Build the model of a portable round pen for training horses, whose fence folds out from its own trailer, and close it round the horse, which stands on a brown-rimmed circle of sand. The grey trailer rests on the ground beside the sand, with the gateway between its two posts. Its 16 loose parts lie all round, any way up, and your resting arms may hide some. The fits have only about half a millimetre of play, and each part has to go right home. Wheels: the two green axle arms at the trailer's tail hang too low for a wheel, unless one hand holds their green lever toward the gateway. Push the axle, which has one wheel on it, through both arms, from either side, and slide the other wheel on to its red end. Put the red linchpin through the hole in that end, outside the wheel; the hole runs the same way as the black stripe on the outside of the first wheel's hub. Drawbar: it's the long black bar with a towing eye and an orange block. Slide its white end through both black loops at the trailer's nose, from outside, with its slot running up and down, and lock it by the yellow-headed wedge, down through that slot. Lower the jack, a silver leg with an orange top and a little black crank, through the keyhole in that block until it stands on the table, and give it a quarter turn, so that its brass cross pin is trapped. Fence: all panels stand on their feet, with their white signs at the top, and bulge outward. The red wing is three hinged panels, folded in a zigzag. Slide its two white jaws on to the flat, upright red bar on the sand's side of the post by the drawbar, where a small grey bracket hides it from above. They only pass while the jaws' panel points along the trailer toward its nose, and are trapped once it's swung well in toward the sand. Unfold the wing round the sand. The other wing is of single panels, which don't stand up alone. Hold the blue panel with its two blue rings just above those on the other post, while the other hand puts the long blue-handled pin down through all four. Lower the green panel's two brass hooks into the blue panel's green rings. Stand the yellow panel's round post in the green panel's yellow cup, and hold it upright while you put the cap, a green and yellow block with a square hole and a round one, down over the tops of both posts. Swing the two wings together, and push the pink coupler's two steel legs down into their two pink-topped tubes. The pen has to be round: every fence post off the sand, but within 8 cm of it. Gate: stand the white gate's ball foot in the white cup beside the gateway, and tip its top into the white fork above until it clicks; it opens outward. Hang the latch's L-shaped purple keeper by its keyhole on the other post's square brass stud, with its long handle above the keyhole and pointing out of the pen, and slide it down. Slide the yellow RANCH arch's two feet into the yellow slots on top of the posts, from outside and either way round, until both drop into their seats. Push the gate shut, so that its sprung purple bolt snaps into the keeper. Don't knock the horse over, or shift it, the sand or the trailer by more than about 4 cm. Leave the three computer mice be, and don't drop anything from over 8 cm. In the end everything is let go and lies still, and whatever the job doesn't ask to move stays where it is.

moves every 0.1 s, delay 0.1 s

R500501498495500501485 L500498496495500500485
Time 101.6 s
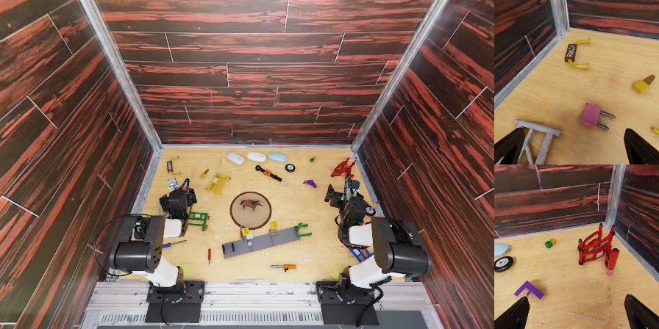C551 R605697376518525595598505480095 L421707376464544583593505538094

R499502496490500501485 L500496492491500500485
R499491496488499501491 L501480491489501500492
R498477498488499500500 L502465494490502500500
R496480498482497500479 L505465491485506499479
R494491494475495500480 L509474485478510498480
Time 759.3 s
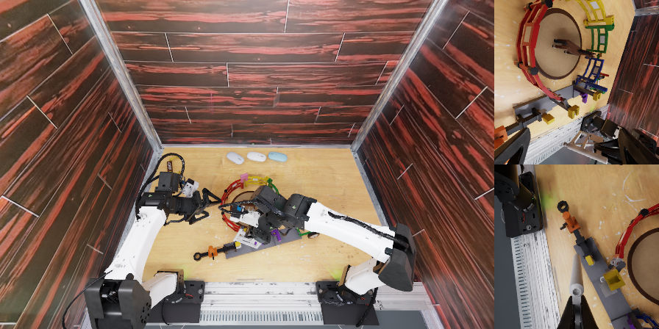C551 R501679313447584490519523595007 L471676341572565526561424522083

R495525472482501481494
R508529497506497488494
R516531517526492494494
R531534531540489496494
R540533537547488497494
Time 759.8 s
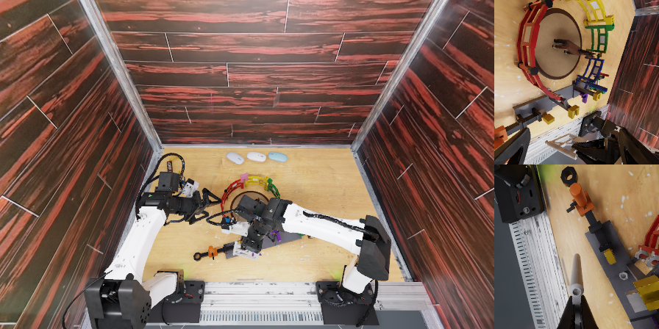C551 R500692309462592486520523595007 L471676341572565526561424522083

R538524535542489498494
R531519532535491498494
R519516524522494498494
R513516515512497497494
R508509508506498497494
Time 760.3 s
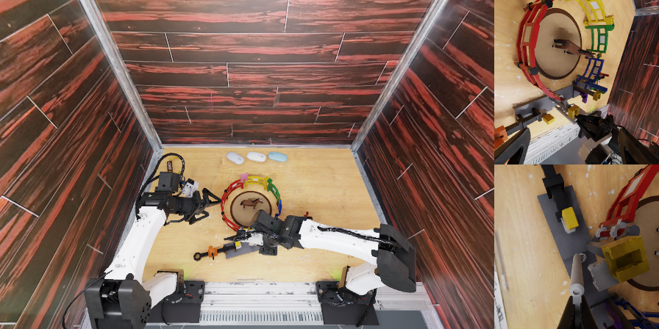C551 R513703317467593517508484598007 L471676341572565526561424522083

R507505505503499498494
R508505502502500497494
R509506501
R509506501
R509506501
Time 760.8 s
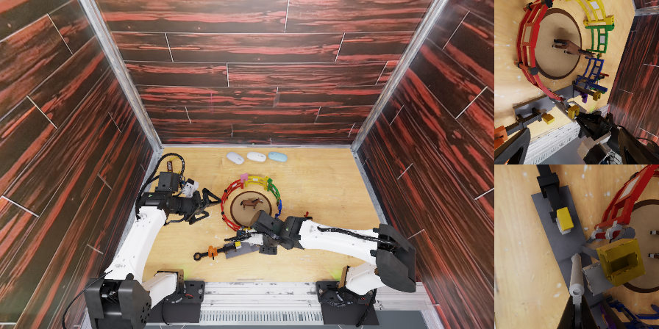C551 R512704319466592520507481598007 L471676341572565526561424522083

R508505501
R506503500
R503501499
R502500499
hold
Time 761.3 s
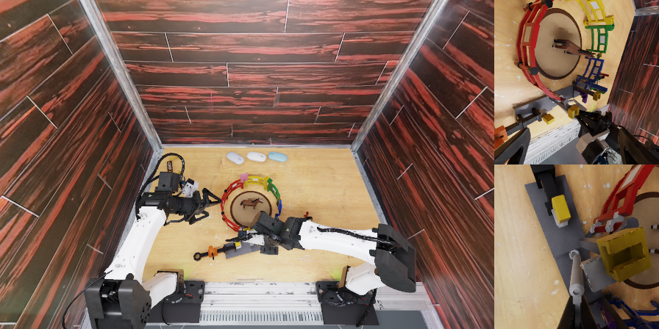C551 R514705319469593521507480598007 L471676341572565526561424522083

hold
hold
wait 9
L503497491506511509500
L506495483512523518500
L511484472520538526500
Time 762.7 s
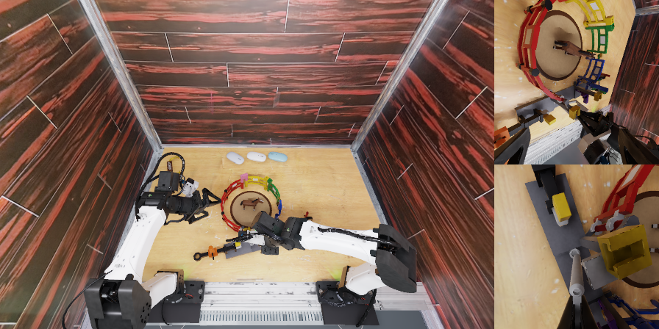C551 R515705319469593521507480598007 L471675341570566526564425517083

L514479463525549531500
L511475457527555532500
L507475454528557532500
L501478455528558531500
L497480457529559531500
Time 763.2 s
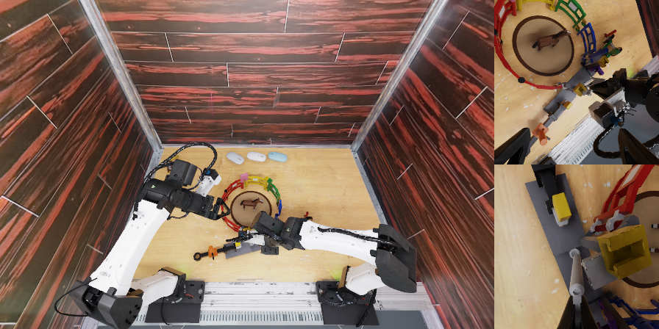C551 R515705319469593521507480598007 L479660330558580516573457447083

L495494463531559529500
L495506468532559528500
L494528473532559527500
L494539476533560526500
L492550478532560526500
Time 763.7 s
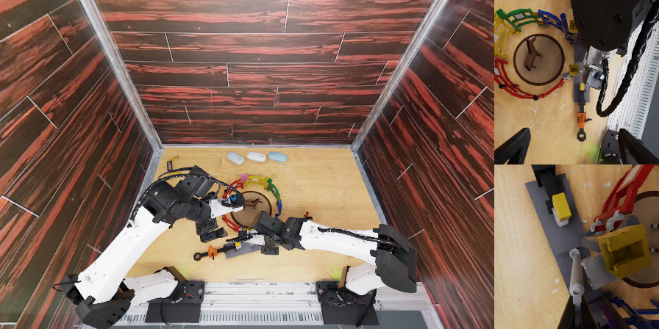C551 R515705319469593521507480598007 L482658317542590514518507402083

L493550483532561524500
L492550486531559522500
L491549486529558521500
L491542485522547517500
L491536486515536514500
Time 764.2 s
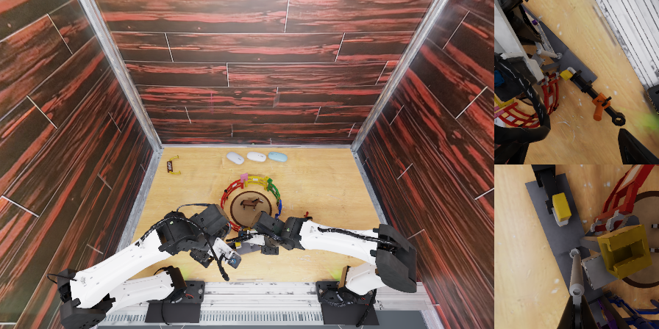C551 R515705319469593521507480598007 L479679307528594519441532426083

L493522492509521508500
L495513497506512505500
L497506499503505502500
L497506498502503502500
L496506497500502502500
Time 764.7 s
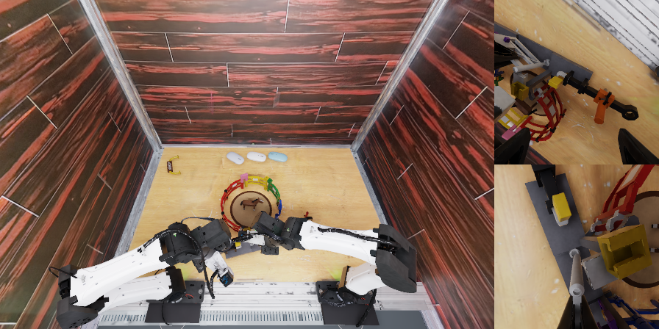C551 R515705319469593521507480598007 L478685305525594523423534445083

L496507496500502502500
L496505497
L497503498
L498501499
L499501499
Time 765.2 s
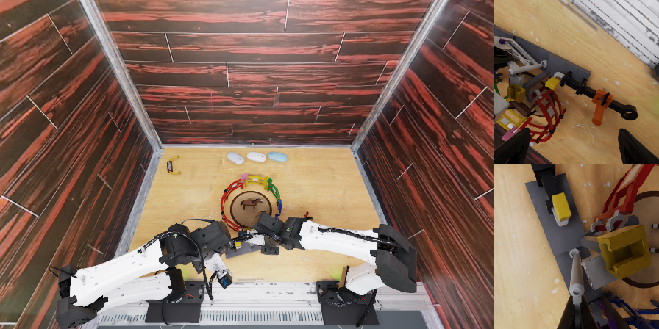C551 R515705319469593521507480598007 L477686304525594523422533447083

L499501499
hold
R500501500
R499502500
R499502499
R498503498500499501494
R498503498
R497503499
R495501500
R495499500
R495499500
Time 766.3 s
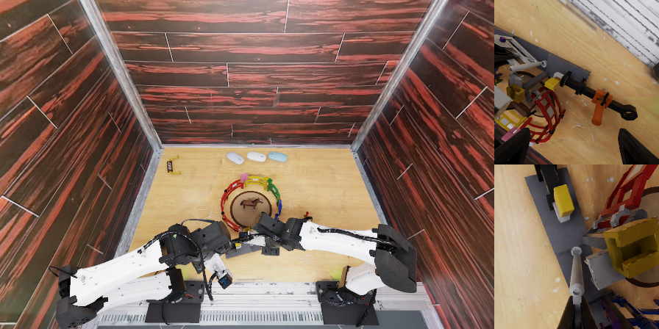C551 R515707319470593521507480598007 L477686304524594523422533447083

R496500500
R496500500
R497500500
R498500500
hold
hold
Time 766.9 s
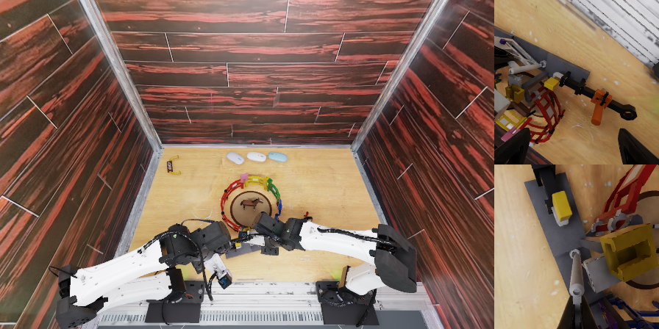C551 R514706319468592522507479598007 L477686304524594523422533447083

R500501499
R500502499
R500502499
R500502500
R500502500
R500503500
R500503500
R500504500
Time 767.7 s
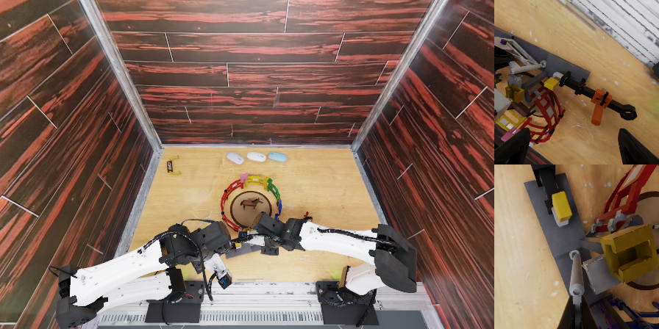C551 R514707319468592522507479598007 L477686304524594523422533447083

R500504500
R500505500
R500506499
R500506500
R500507500
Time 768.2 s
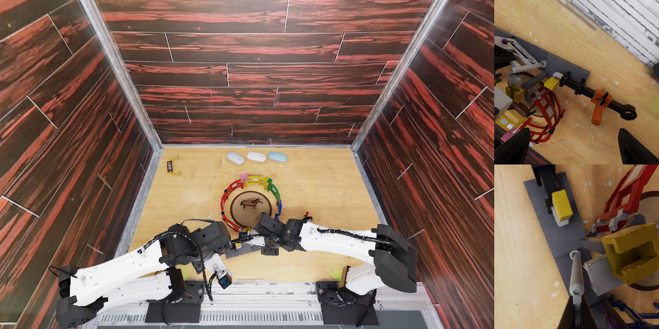C551 R514707319468592522507479598007 L477686304524594523422533447083

R500507500
R500507499
R500505500
R500504500
R500504500
